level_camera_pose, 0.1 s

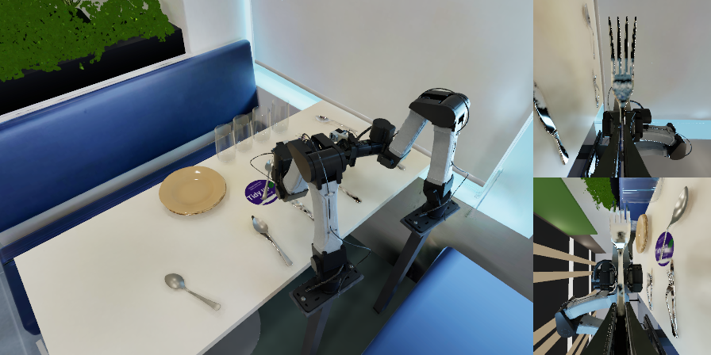R 211 746 860, -98 1 -22, 1 100 -1, 14. L 171 746 876, 71 1 71, 0 -100 2, 6. Camera 901, 0 71 71, 100 0 0
R553686465402501478501600499014 L543687469571501571500400502006

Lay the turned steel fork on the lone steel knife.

R553686464403500475500600499000 L542686470569501572500400501000
